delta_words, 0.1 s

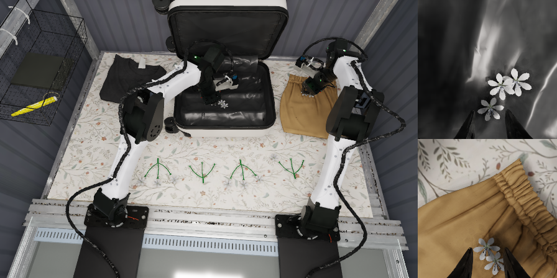R 398 806 659, -17 94 31, 75 -8 66, 34. L 22 805 606, 25 95 20, 31 12 -94, 34. Camera 862, 0 88 47, 100 0 0

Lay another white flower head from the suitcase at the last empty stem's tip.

R right 1 down 7 near 1 tipaway 0 close 1 L left 1 down 5 away 4 tipaway 0
